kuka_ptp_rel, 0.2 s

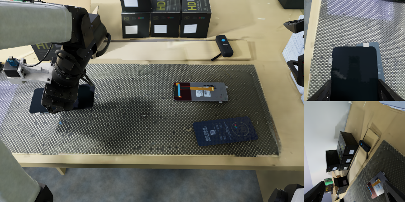R joints -28 70 41 -4 -37 56, 358 -304 197, 88 22 -43, -36 -32 -88, 93. L joints -14 96 64 -62 -31 -111, 284 252 92, 6 52 -85, 99 6 11, 73. Camera -90 2 559, 61 2 -79, 2 -100 -1

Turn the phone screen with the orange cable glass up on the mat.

R: PTP_REL {A1 -0.04, A2 -0.04, A3 -0.06, A4 0.01, A5 -0.05, A6 -0.01}
R: GRIP(94.6)
L: PTP_REL {A1 2.29, A2 0.75, A3 -7.78, A4 8.53, A5 0.98, A6 2.23}
L: GRIP(66.2)
